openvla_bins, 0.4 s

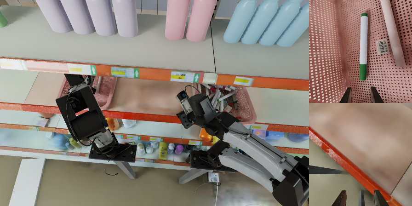R 124 46 811, -39 -10 92, 82 -50 29, 39. L -362 -62 917, -32 -7 95, 85 41 32, 27. Camera 844, 1 -48 -88

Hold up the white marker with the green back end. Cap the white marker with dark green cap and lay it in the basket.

128 128 128 128 128 128 108 153 134 106 166 145 91 100
